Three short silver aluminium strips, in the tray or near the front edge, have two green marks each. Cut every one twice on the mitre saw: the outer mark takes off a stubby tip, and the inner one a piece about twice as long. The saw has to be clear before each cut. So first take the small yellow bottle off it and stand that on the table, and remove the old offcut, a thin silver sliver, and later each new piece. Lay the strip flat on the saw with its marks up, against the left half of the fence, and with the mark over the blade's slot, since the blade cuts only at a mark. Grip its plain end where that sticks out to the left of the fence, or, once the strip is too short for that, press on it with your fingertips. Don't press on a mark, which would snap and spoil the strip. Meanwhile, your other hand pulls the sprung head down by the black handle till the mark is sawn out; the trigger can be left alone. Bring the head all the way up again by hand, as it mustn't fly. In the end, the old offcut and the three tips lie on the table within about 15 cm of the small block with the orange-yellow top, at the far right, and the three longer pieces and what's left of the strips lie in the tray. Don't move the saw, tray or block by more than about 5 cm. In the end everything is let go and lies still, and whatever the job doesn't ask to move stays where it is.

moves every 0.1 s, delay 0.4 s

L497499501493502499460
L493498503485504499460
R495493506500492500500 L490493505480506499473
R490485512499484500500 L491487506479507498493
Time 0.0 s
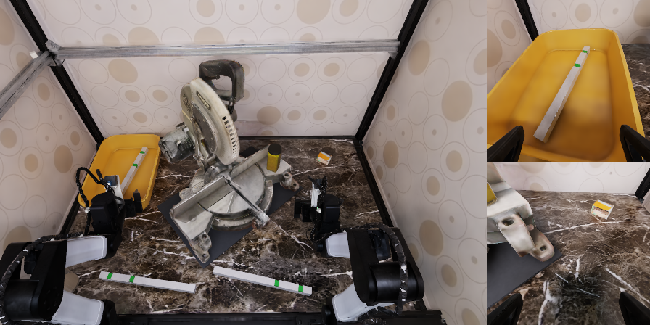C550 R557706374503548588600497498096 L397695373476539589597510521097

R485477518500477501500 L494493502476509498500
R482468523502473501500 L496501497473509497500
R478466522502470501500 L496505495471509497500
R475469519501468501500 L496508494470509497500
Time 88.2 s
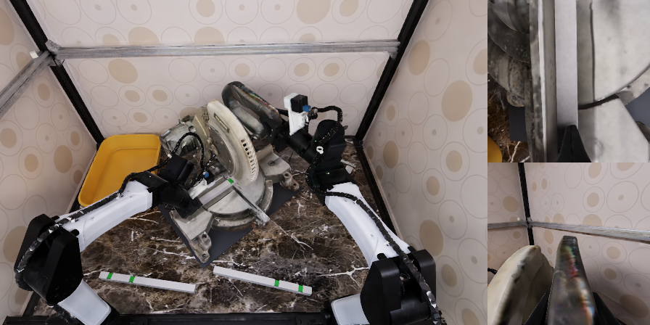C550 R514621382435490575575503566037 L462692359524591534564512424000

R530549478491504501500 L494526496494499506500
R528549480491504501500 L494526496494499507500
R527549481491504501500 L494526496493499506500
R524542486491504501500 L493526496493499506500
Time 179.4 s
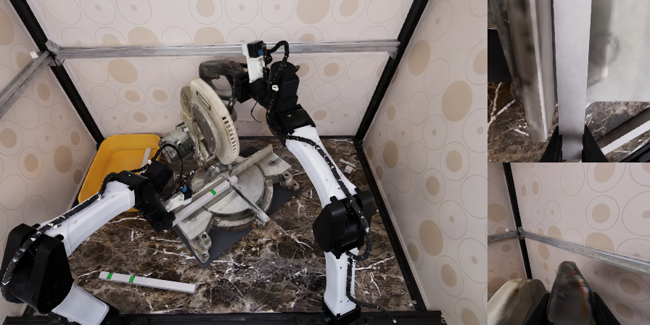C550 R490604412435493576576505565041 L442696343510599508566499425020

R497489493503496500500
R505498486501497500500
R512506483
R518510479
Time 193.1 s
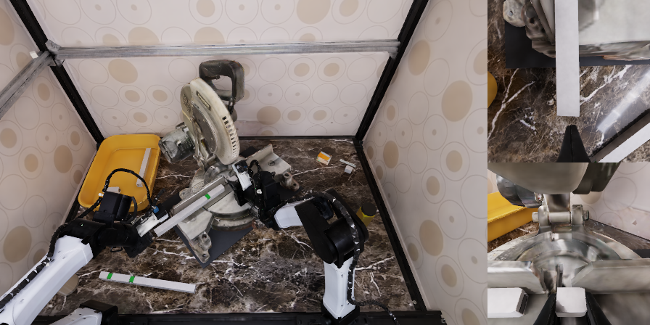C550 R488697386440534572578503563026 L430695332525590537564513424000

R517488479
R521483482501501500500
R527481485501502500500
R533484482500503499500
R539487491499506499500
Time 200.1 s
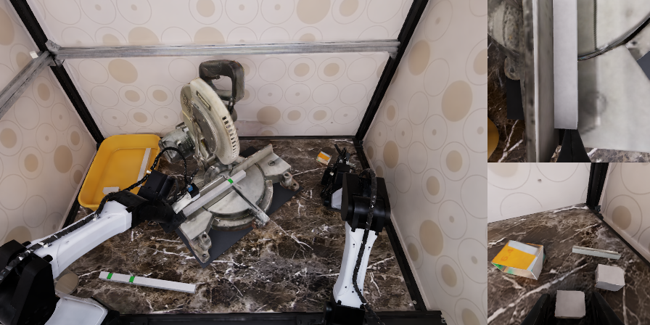C550 R591719414533543584593502463041 L451695350525589537564514424000

R473471491503491500500
R470474492502490501500
R468473492502489501500
R463466490503487501500
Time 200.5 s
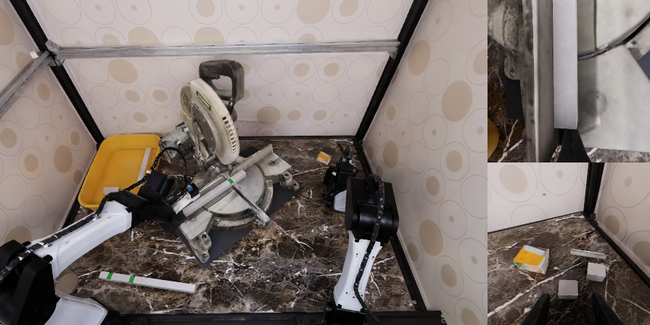C550 R589707409532540586593503464042 L451695350525590537564514424000

R468469492504488500500
R468468492504488500522
R467471491503488500522
R462468489503486501511
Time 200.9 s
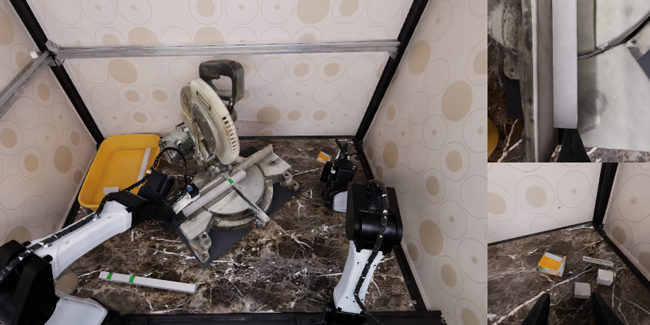C550 R583699408526537589595505470042 L451695349524590537564514424000

R468473491503488500500
R468471490504488500500
R467472490503487500500
R463468489503486500500
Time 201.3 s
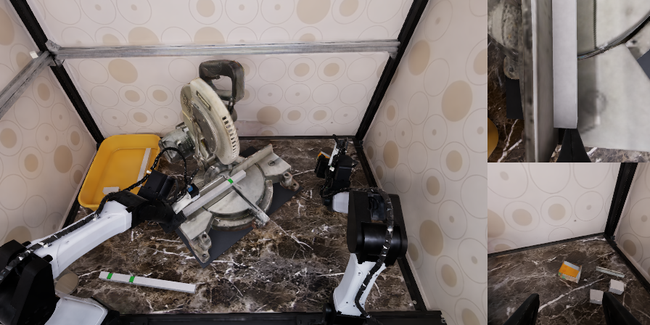C550 R575689407518532593597507479063 L451695349524590537564514424000

R469473490503488500500
R469469490504488500500
R468467491504487500500
R463461491505486500500
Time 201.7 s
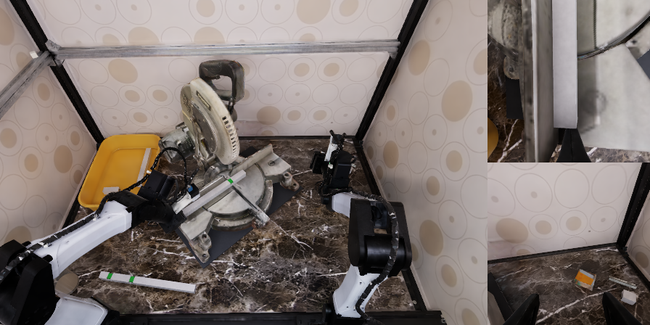C550 R568679406509527596599509488063 L451695349524590537564514424000

R468463493505488500500
R468458493507488500500
R468458492507488500500
R464455491507486500500
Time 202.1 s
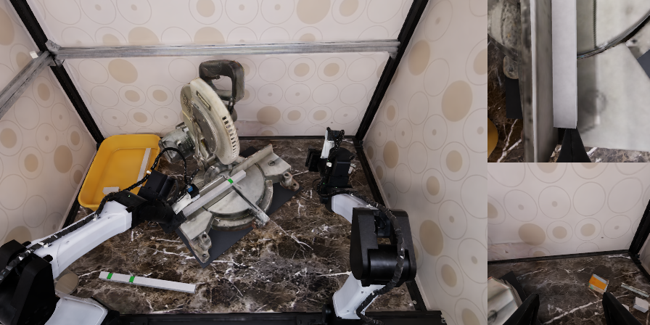C550 R561673404500525597600510497063 L451696349524590537564514424000

R470461491506488500500
R470459491507488500500
R468458490506488500500
R463455489507486500500
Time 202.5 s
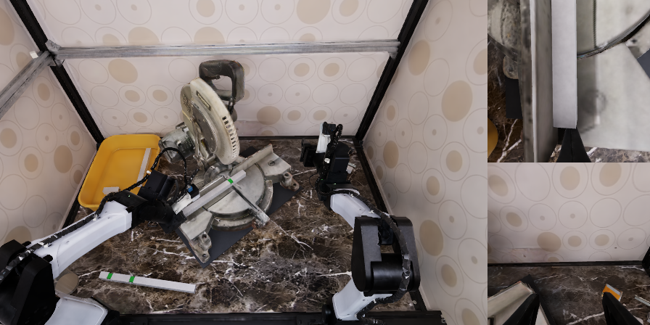C550 R554664403491521597599510507063 L451696349524590537564514424000

R470460489506488500500
R471459488507488500500
R470459488507488500500
R464455487507486500500
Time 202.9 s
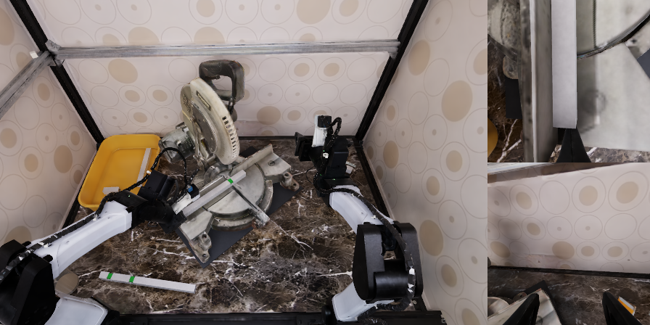C550 R546654402482516597598511516063 L451696349524590537564514424000

R470461487506488500500
R471459486507488500500
R470458485507488500500
R465454485507486500500
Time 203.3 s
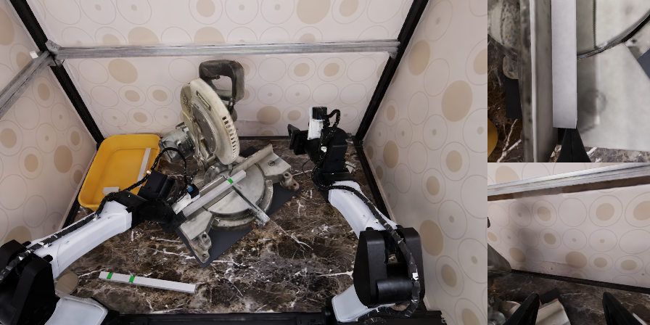C550 R539645402473511596596511525063 L451696349524590537564514424000

R470461486507488500500
R471462485507488500500
R470465486505488499500
R466458485506487499500
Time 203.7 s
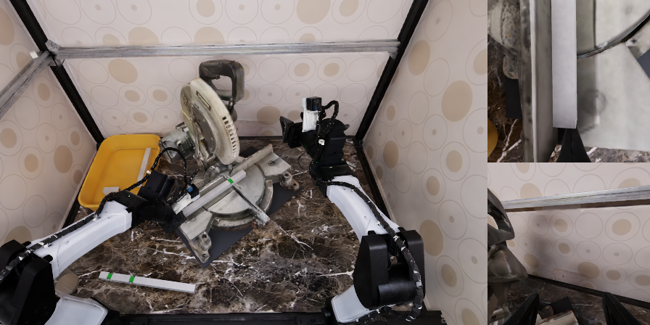C550 R532635400465506593593510535063 L451696349524590537564514424000

R472465487506489499500
R472471489505489499500
R470478491502488499500
R465472491503486499500
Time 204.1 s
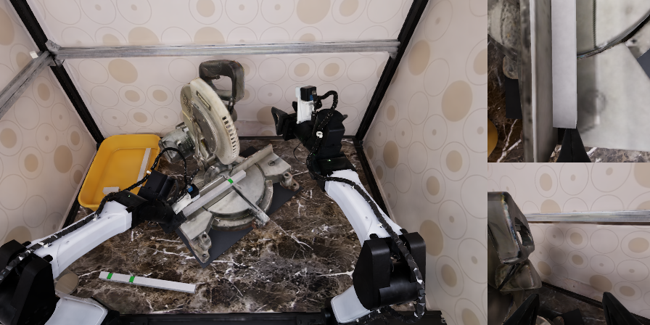C550 R525624399456500590590509544063 L451696349524590537564514424000

R471478491503488499500
R469481496502489499500
R465484503502490499500
R460483508502490499500
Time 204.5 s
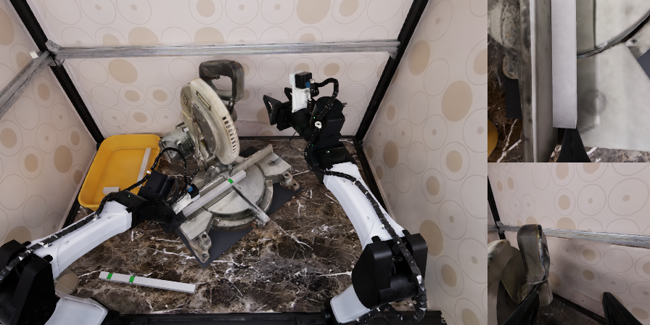C550 R518612397449493585585506552063 L451696349524590537564514424000

R459491515501491499500 L499492500
R462498521499494499500 L498485499
R465502523499496498500 L498479499
R466507526498497498500 L508474510
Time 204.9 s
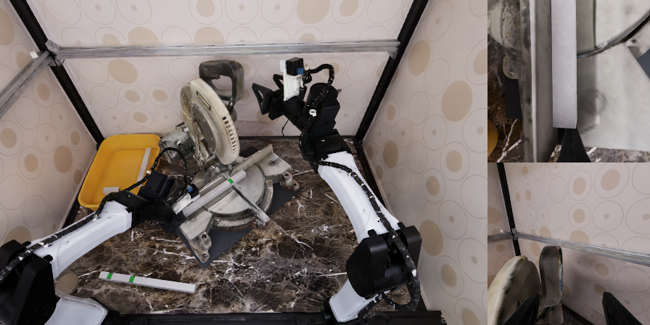C550 R510603397441489580580504559063 L451696349524590537564514424000

R466508527498498498500 L517473519
R474506522 L518480520
R478507517 L523493522
R481507513 L525501523498498501500
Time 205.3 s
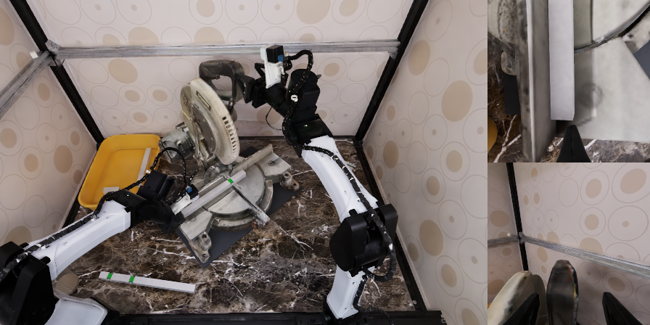C550 R499601405437487576577503564063 L450694348524591535564513424000

R485503509 L522501522
R488503504 L517505520
R491505500 L511510517500497501500
R493504498 L507512513500497502500
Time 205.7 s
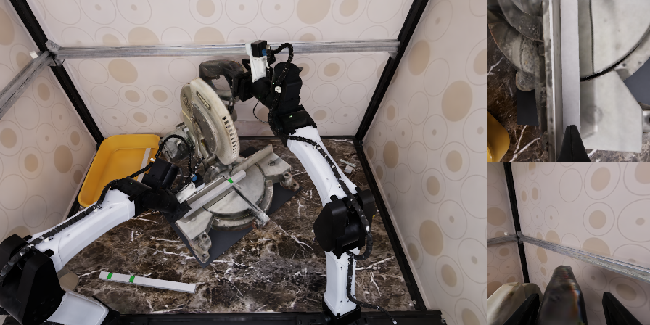C550 R491603414436488576576503565063 L456688354526589537563513423000

R493503497 L504511511500498502500
R493502497 L501507507500498502500
R494502497 L499511504498498503500
R496501498 L498514503497498504500
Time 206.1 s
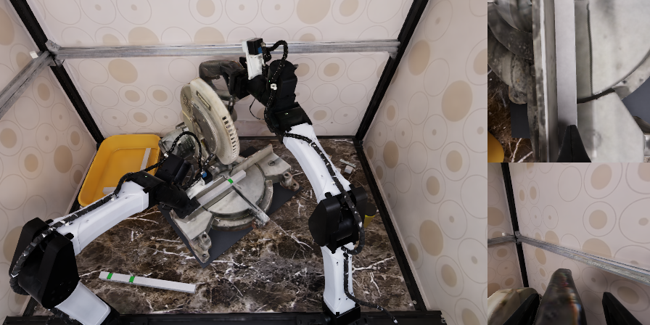C550 R490603416436489576576503564063 L461691358525591533563511423000

L497516502497498504500
L496518501496498505500
R500500500500500500494 L495521500495498505500
R500500500500500501494 L494523498495498506500
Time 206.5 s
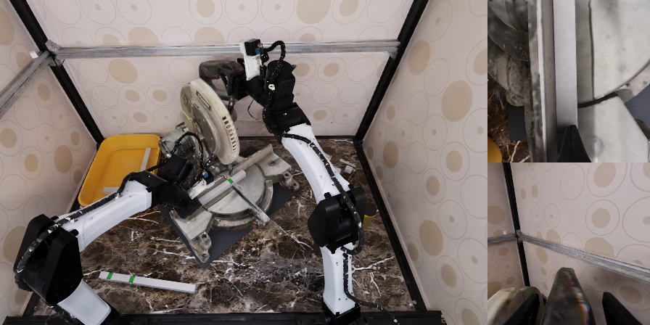C550 R488604415435490576576503565063 L461692358525591533563511423000

R500499500500500501488 L493525497494498507500
R500500501500500501488 L494525497494498506500
R500500500500500500488 L493525498494498506500
R500500500500500500488 L493525498494498506500
